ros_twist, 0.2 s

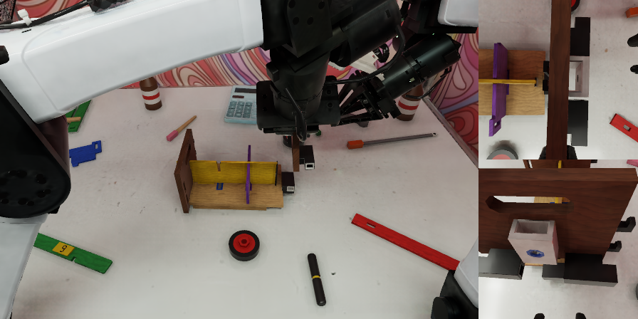R 330 -192 174, -4 78 -63, 100 0 -7, 19. L 256 -111 205, 49 -13 -87, -7 -99 10, 10. Camera -127 -34 495, 74 2 -68, 0 -100 -3

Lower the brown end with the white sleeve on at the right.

right_twist: {linear: {x: 0.000, y: -0.002, z: 0.000}, angular: {x: 0.02, y: -0.09, z: 0.05}}
right_gripper: {position: 0.019}
left_twist: {linear: {x: 0.001, y: -0.002, z: -0.031}, angular: {x: -0.01, y: 0.00, z: -0.03}}
left_gripper: {position: 0.000}
